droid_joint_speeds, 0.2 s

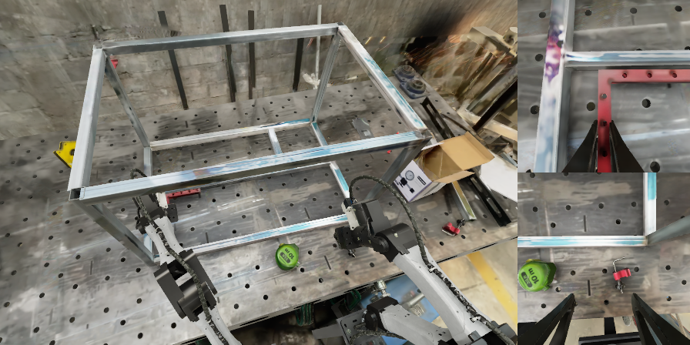R joints 4 63 54 -57 4 8, 252 -205 146, 40 -4 -91, -9 -100 0, 73. L joints 19 134 107 -31 13 20, 557 357 44, 56 -5 -83, -9 -100 0, 16. Camera 58 188 954, 52 -20 -83, -31 -95 3

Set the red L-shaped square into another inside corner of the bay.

[0.00, 0.00, 0.00, 0.00, 0.00, 0.00, 0.21, -0.01, 0.05, 0.01, 0.04, 0.00, -0.01, 1.00]
